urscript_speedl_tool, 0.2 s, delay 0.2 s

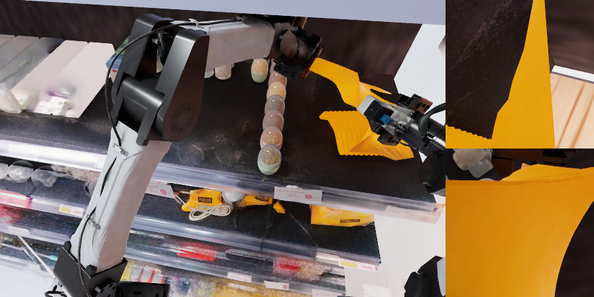R 297 381 456, -46 8 89, 42 -86 30, 36. L 203 385 604, 58 60 55, 46 -80 39, 27. Camera 549, -2 76 65, 100 2 0

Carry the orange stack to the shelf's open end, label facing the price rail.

speedl(in_tool([-0.001, -0.001, 0.002, 0.00, 0.00, 0.00]), a=5) # right
rq_move(255) # right
speedl(in_tool([0.004, -0.001, -0.001, 0.00, 0.00, 0.00]), a=5) # left
rq_move(255) # left
